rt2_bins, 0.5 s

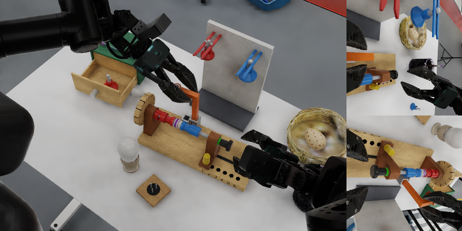R 530 -153 118, 31 74 -59, 81 12 57, 46. L 569 20 158, 12 -80 -59, -99 -14 -1, 27. Camera 18 -325 967, 47 34 -81, 59 -81 0

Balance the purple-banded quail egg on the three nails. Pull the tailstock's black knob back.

0 128 128 128 128 128 128 129 109 141 148 168 119 136 142
